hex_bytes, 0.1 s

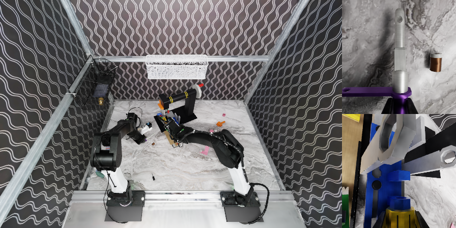R 61 828 536, 12 66 74, 77 -53 35, 32. L -191 857 463, 26 96 14, 70 -9 -71, 15. Camera 900, 0 78 63, 100 0 0

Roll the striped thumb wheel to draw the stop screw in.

8057E380680D80D7F5B667FD7FD7FF800800800FFF
